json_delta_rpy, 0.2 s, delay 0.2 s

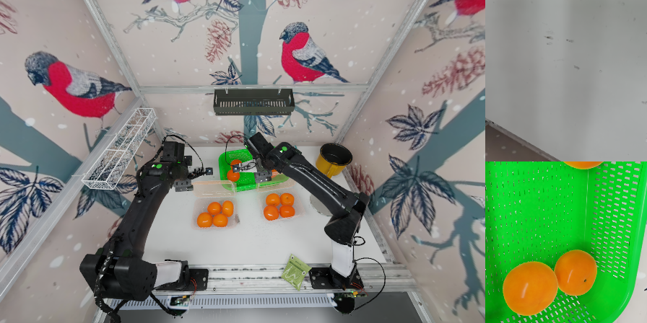R 387 -7 246, 56 11 -82, 81 15 57, 92. L 356 296 234, 55 6 -83, -83 -6 -55, 93. Camera -50 58 804, 64 0 -77, -1 -100 -1

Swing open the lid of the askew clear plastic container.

{"right": {"position": {"x": -27.4, "y": -13.6, "z": 4.6}, "rotation": {"roll": 1.1, "pitch": 1.9, "yaw": -2.3}, "grip": 1.00}, "left": {"position": {"x": -19.3, "y": -1.8, "z": 5.5}, "rotation": {"roll": 0.0, "pitch": 0.2, "yaw": 0.0}}}
